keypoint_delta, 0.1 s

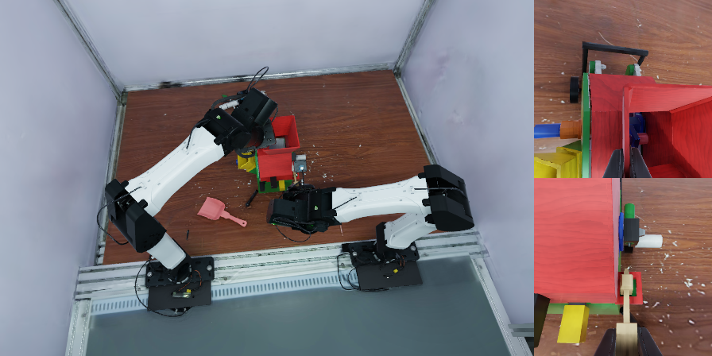R 70 800 385, -8 60 80, 100 0 10, 14. L -27 691 485, 23 82 53, 94 -32 9, 3. Camera 936, -2 89 46, 100 2 0

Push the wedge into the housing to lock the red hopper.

R498500509506493505497493503 L500499500498501500506499500
